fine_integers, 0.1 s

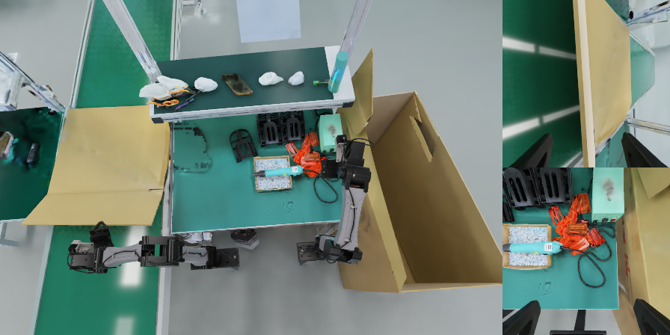R 275 -277 314, 46 1 -89, -1 -100 -2, 92. L 129 658 167, 76 32 -56, 62 -10 78, 70. Camera -116 7 1437, 34 3 -94, -7 -100 -5
27466,-27659,31440,-30323,258,-7431,9200,12903,65838,16683,17088,18115,12045,6960

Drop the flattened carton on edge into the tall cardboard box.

27464,-27658,31442,-30322,258,-7432,9200,13115,67755,15801,16074,18296,12313,6900
